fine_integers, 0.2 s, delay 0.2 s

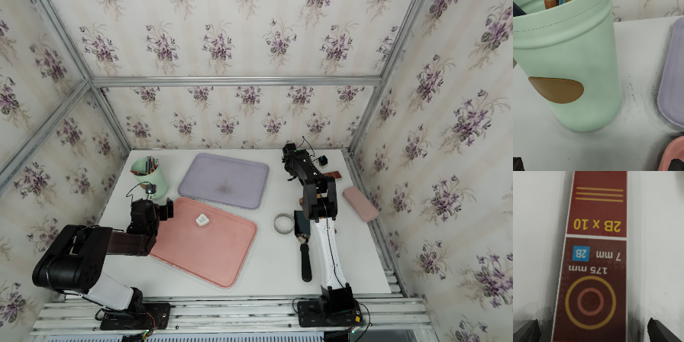R 542 -342 20, 20 -65 -73, -96 -29 0, 68. L 384 323 92, 90 22 -37, 16 -97 -20, 90. Camera -138 -63 878, 65 -2 -76, -2 -100 1
54160,-34190,2001,20697,-15409,8128,6817,38394,32282,9153,-24019,-295,-15932,8960

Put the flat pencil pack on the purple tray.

54374,-34046,1503,20875,-15162,8108,4607,38396,32283,9158,-24017,-296,-15934,8960
